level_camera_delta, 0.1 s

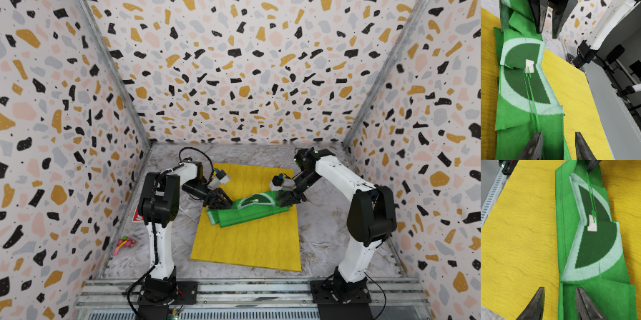R 162 723 409, -63 73 -27, -21 18 96, 32. L -38 736 402, 91 24 -35, -13 -63 -77, 32. Camera 878, 1 76 65, 100 -1 0

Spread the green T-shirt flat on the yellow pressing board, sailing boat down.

R500500500500500500499 L500501499501501500499
